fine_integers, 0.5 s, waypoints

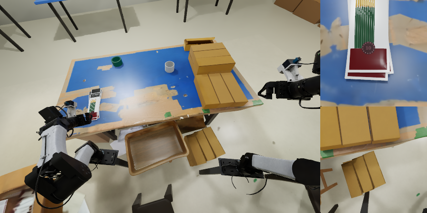R 270 -446 321, 47 -1 -88, 0 -100 1, 95. L 200 529 117, 62 17 -77, 26 -96 0, 95. Camera -71 -3 735, 52 8 -85, 8 -100 -5
27022,-44648,32109,30418,-32,7603,9460,19995,52893,11654,-28430,-3813,-10342,9460

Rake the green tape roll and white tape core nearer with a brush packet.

27020,-44647,32109,30418,-32,7603,9460,19738,53645,9882,-28017,-3795,-11263,9460
